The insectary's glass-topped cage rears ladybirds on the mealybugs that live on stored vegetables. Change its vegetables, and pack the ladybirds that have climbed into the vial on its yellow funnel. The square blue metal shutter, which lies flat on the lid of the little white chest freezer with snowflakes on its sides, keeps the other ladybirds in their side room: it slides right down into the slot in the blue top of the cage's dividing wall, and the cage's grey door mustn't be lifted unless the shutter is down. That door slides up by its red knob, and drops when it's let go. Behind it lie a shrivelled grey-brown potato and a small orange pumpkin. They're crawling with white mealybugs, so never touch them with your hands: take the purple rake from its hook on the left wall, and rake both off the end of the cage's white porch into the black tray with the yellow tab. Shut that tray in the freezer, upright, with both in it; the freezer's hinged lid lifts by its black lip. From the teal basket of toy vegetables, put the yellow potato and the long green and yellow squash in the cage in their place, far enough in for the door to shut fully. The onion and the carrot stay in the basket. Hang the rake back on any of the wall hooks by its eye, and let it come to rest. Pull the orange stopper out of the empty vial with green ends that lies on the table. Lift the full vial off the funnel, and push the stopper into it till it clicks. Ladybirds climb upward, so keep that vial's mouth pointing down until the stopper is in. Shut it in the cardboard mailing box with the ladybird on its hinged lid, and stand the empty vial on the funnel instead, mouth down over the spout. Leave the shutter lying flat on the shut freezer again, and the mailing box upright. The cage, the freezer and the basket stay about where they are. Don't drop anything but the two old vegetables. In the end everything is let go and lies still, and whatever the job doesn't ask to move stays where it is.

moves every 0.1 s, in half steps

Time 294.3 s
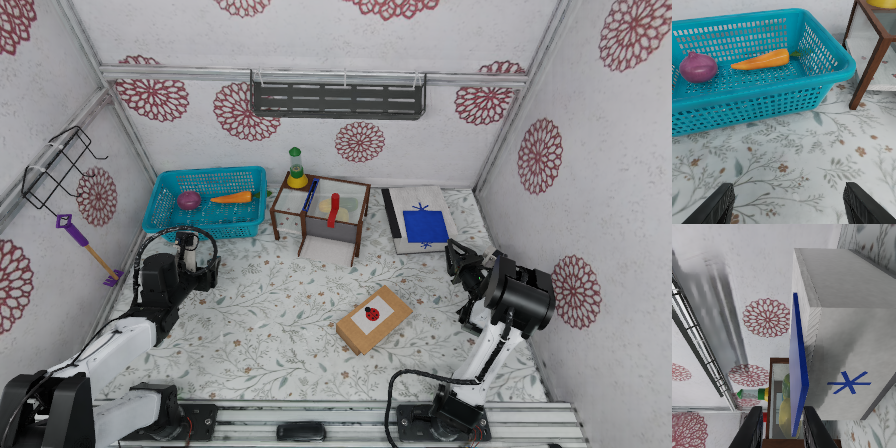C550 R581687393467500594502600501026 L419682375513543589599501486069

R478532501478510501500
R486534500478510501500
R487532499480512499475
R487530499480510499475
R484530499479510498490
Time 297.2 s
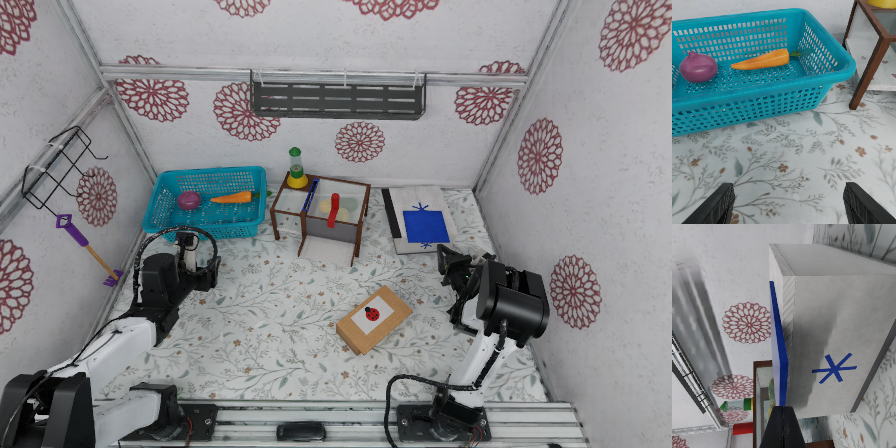C550 R577690393474511596503599489000 L419682375513543589599501486069

R499506498
R500506500
R500504500
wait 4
R499500516
R499498530
R498496538
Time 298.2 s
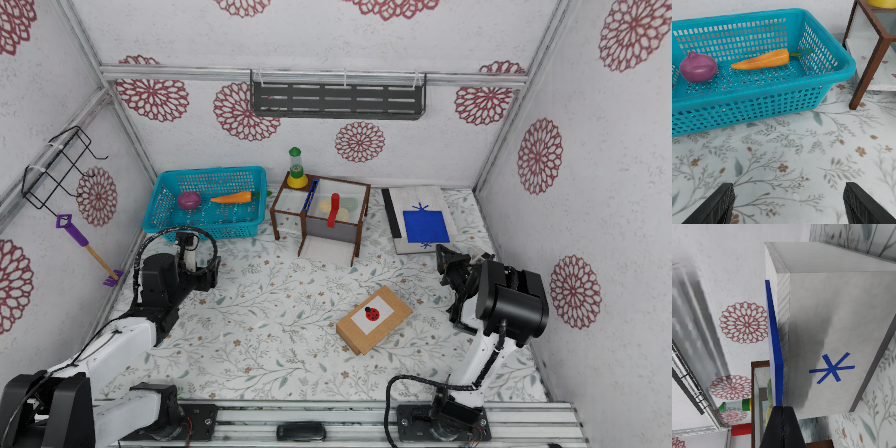C550 R576690394473512596503599489000 L419682375513543589599501486069

R500496542
R502504538
R501512536
R501512536
R500512534
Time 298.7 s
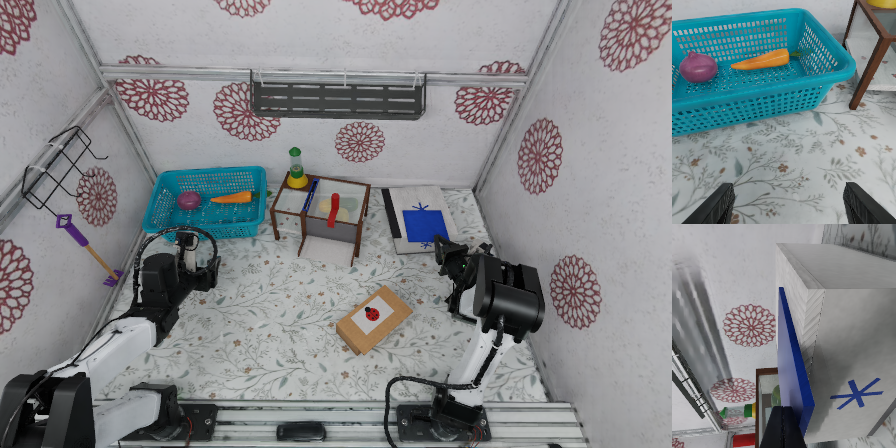C550 R575688400473510596504599491000 L419682375513543589599501486069

R500514534
R500514532
R502516523495502503500
R503518515495502503500
R505520487492502503500
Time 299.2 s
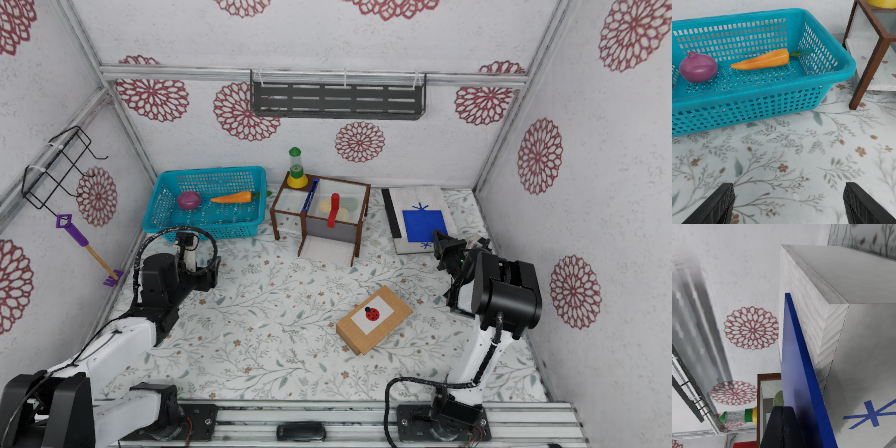C550 R575687403473510596505600491000 L419682375513543589599501486069

R510518461491502504500
R511504443486502500532
R513480435483500500532
R514466446479500498540
R510476451474498498539
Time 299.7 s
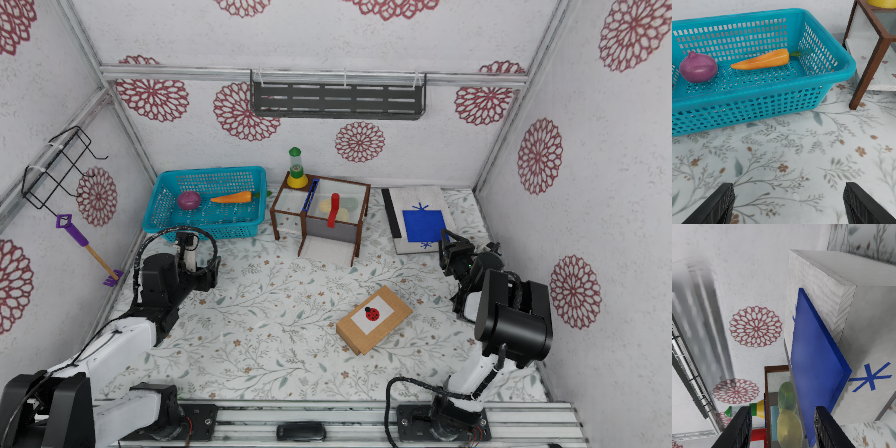C550 R577680394476514596507599488049 L419682375513543589599501486069

R503494463474498501530
R502506469475498503511
R501518480481498504500
R502516489487498502500
R502508496494498502500
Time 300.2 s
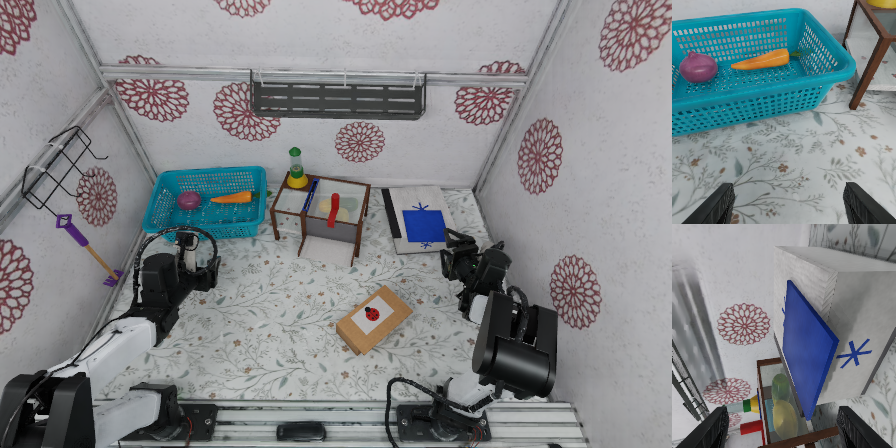C550 R577680390476524594507597477069 L419682375513543589599501486069

R503500498
R504494499
R504492499
R504492499
R504492499
R504492499
R504492499
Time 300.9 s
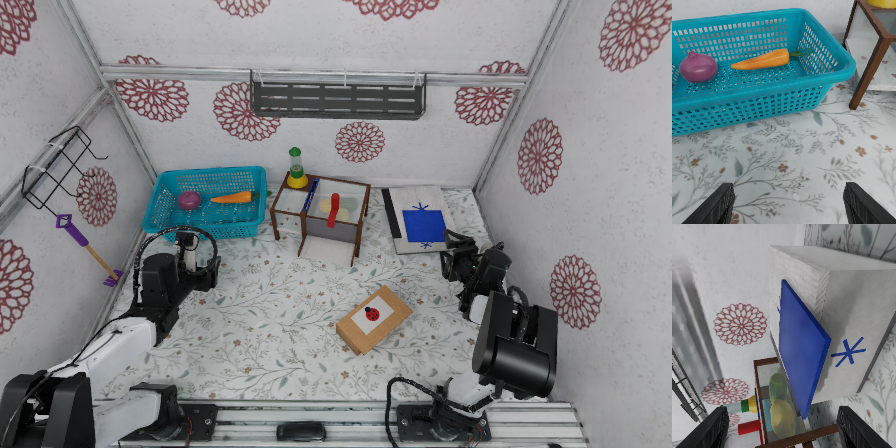C550 R577681389475525594506597476069 L419682375513543589599501486069

R503492500
R501492502
R500492503
R501492502
R501492502
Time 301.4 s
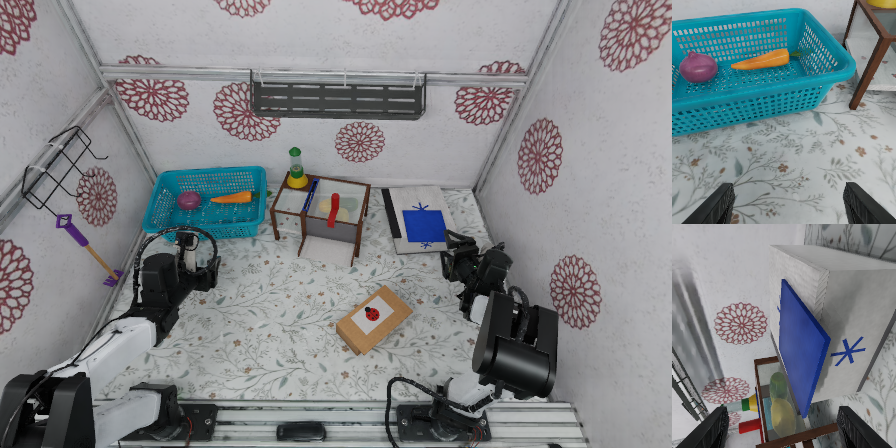C550 R577681389475525594506597476069 L419682375513543589599501486069

R501498502485502496479
R500502500470504492479
R502506499455508488463
R501516494444510486474
R497544485432510487463
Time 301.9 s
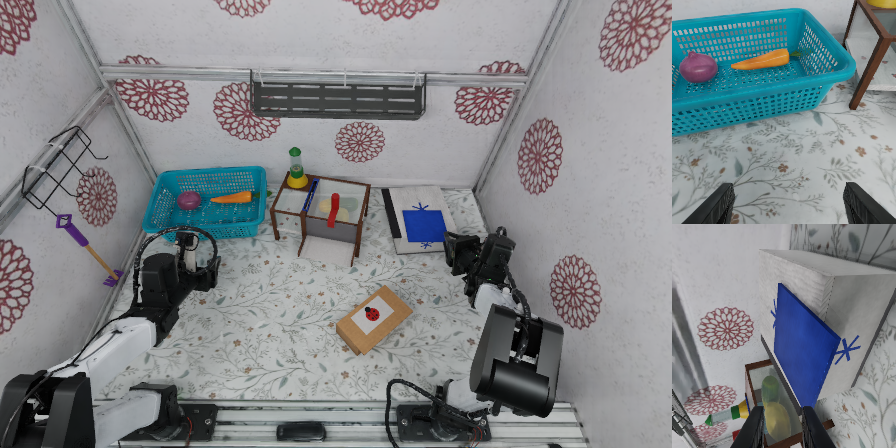C550 R577678390478541589511591460016 L419682375513543589599501486069

R497564475423512488476
R500568468420514488492
R500568466419514486500
R501574470423514488500
R500576473428514488500
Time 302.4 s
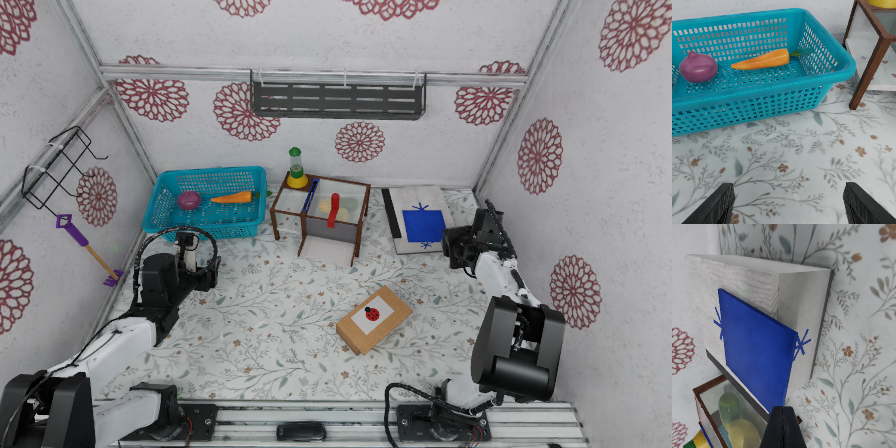C550 R577683389487573567514568428000 L419682375513543589599501486069

R498576484441512490500
R497572495454512493500
R497558502468512496500
R497544507475510496500
R499528506483508497500
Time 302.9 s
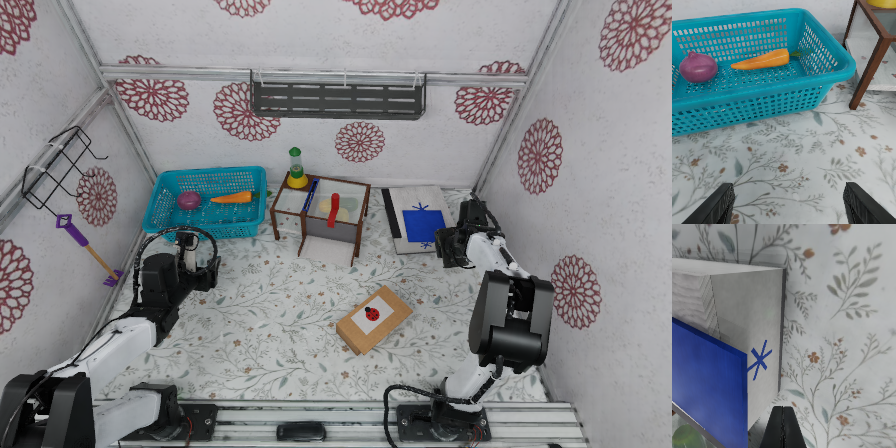C550 R576692390492586551514551415000 L419682375513543589599501486069

R500516503489508498500
R500514497492506499500
R499514496492506499500
R498514497492506499500
R498514497492504499500
R498514497492504499500
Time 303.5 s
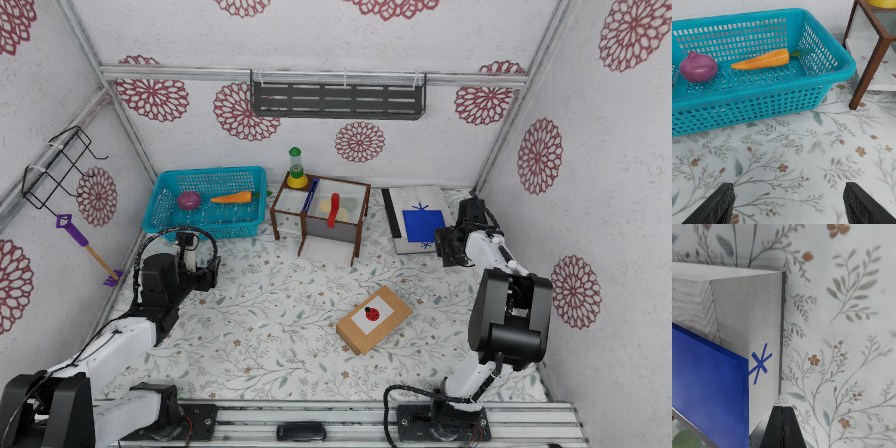C550 R576692390493586550513550415000 L419682375513543589599501486069

R498514497492504499500
R498514497492504499500
R498514497492504499500
R498514497492504499500
R497512500493504500500
R500508500
R500504500
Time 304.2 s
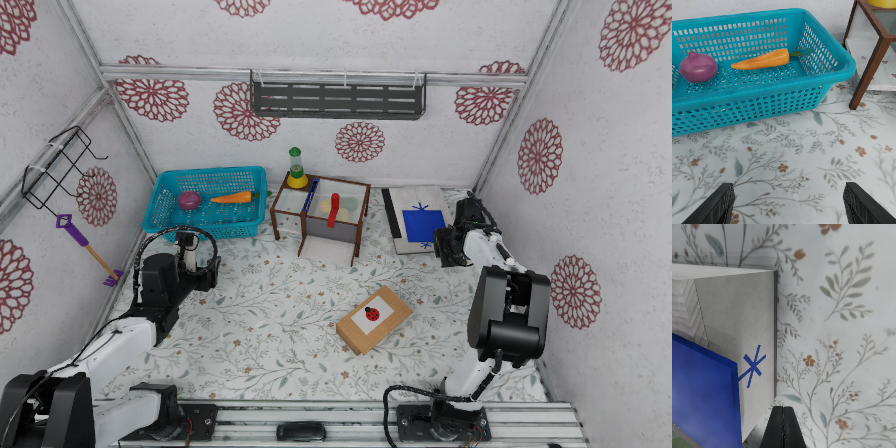C550 R576694390494588547512548413000 L419682375513543589599501486069

hold
hold
hold
R499500516496500498500
R498500531492500499500
R496500540492500499500
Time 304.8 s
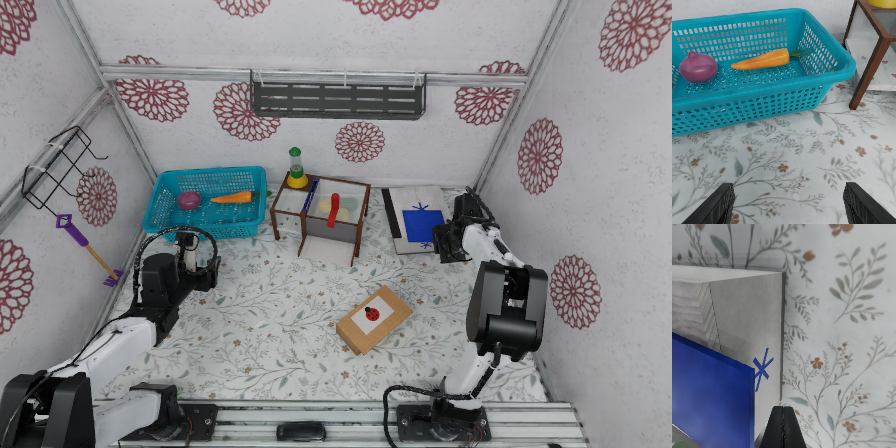C550 R576693394494589546512546412000 L419682375513543589599501486069

R495504535490500500500
R496506525490502500500
R496504525493500500500
R495500518
R497500517497500500500
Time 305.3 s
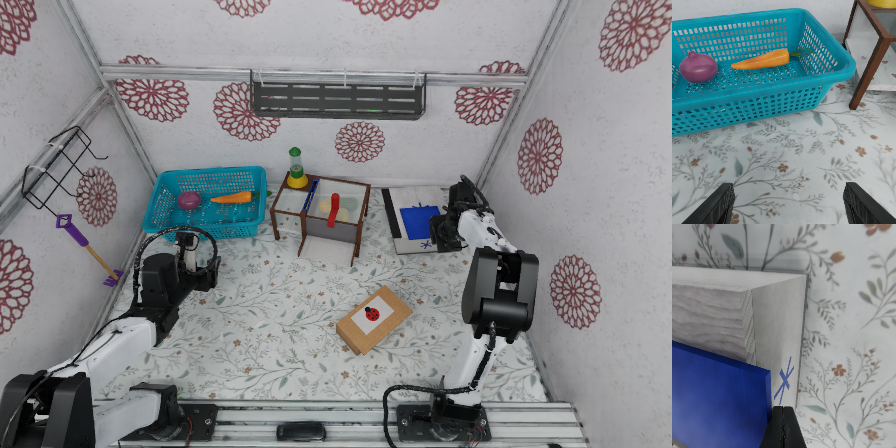C550 R575694400495591542512542410000 L419682375513543589599501486069

R495500518
R495500521497500500500
R495500518
R496500515
R496500515497500500500
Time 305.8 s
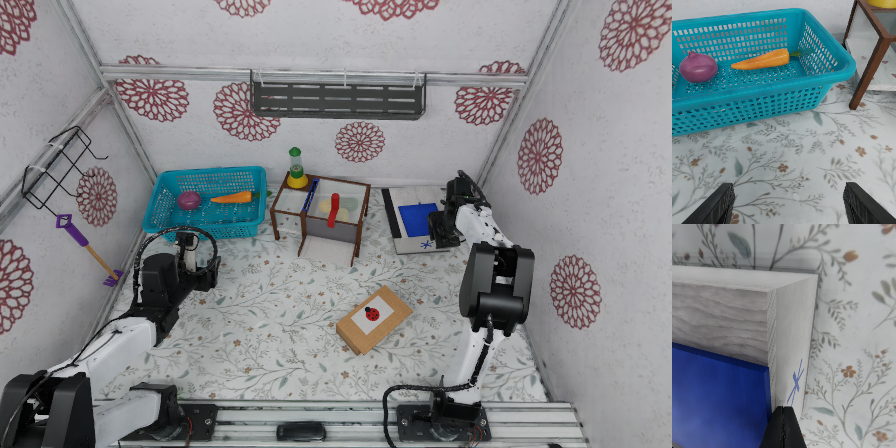C550 R575694402495592539512540409000 L419682375513543589599501486069

R497500520
R498498521
R498498521
R498494521507500500500
R498494521508500501500
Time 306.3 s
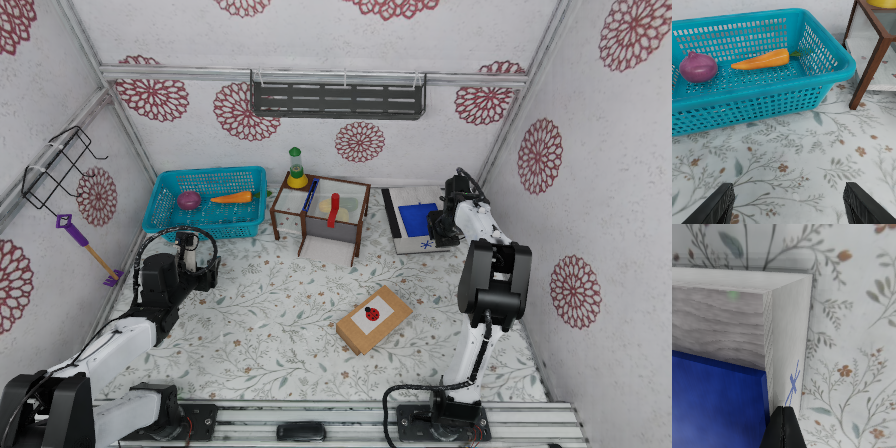C550 R575695402495593536512536407000 L419682375513543589599501486069

R498494521508498501500
R498494521508498501500
R498494521508498501500
R498494521508498501500
R498494521508498501500
R498494521508498501500
R498494521508498501500
R498494521510500500500
R498494521510498500500
R498494521510498500500
R498494521510498500500
R498494521510498500500
R500490500513498501500
R502484479516498501500
R506478457518498502500
R509460440521498502500
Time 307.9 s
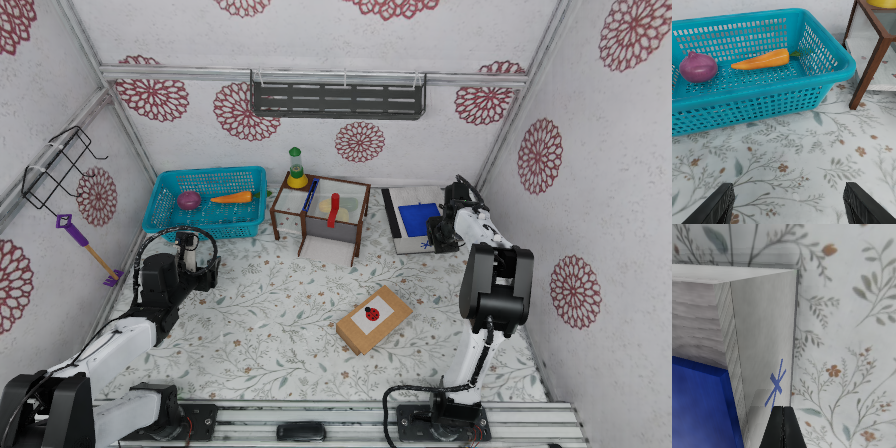C550 R574696398495592538512538408000 L419682375513543589599501486069

R511438436526498502526
R514432434527498503526
R513432435524498503540
R510434434522496504540
R505446441520496503534
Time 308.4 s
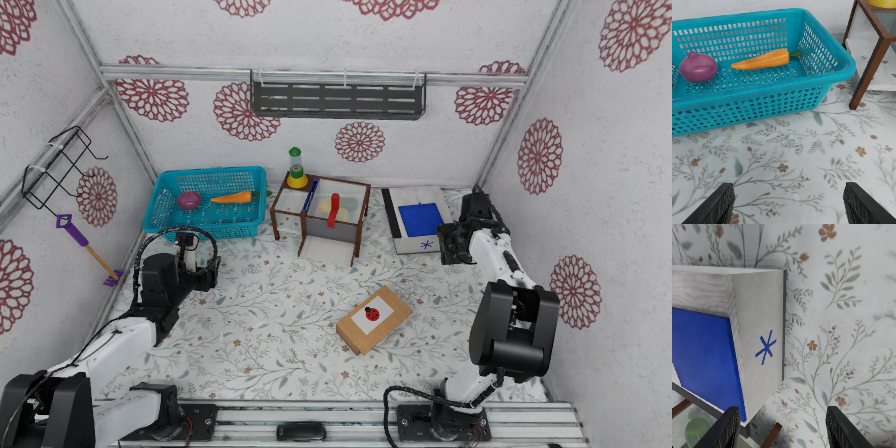C550 R576683386495586551511551415061 L419682375513543589599501486069

R504456443517496503515
R500470456512496504500
R502478464510496503500
R500490476504496502500
R499498481
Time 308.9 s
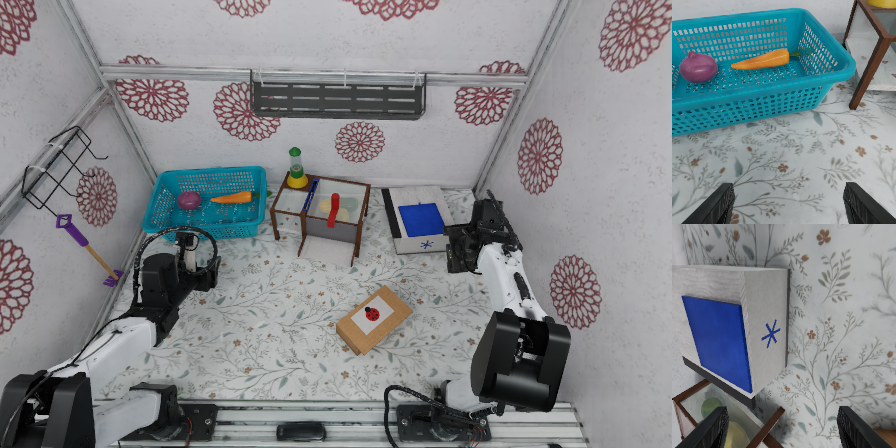C550 R577677380494582557510557419069 L419682375513543589599501486069

R498502484
R500502483
R500502483
R500502486
R500502486
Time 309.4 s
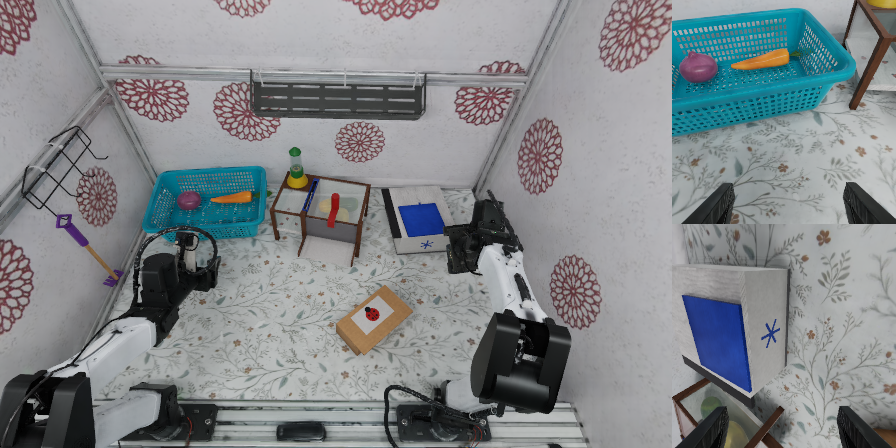C550 R577677380494582557511557419069 L419682375513543589599501486069

R500502486
R500502486
R501504487
R501502487
R500504486
R501504487
R501502487
R501502487
R501502487
R501502487
R501502487
R501502487
R499502488
R499502491
R498502494
R499504496
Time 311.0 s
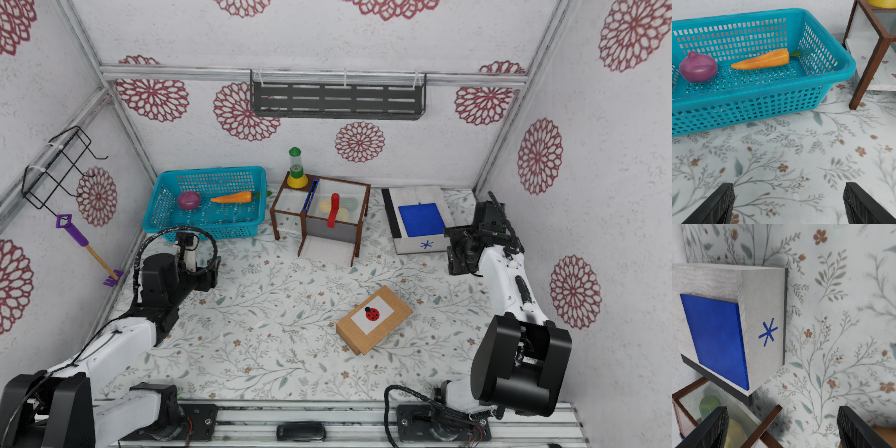C550 R577677379494582557511557419069 L419682375513543589599501486069

R499502496
R499502496
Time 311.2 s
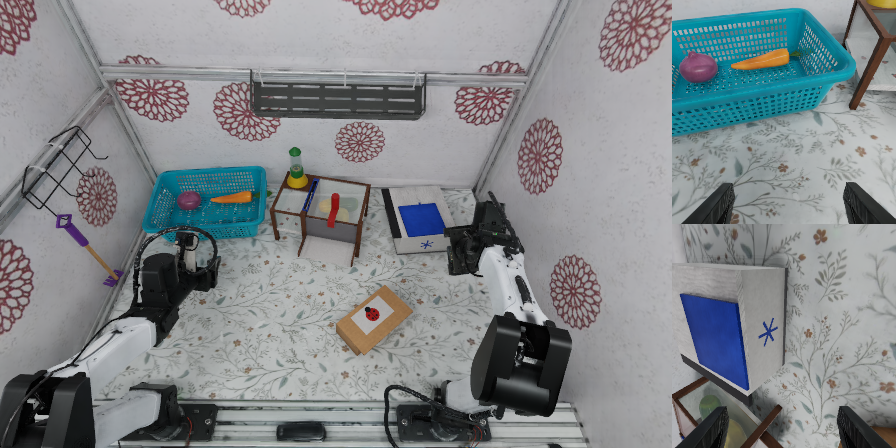C550 R577677379494582557511557419069 L419682375513543589599501486069

done
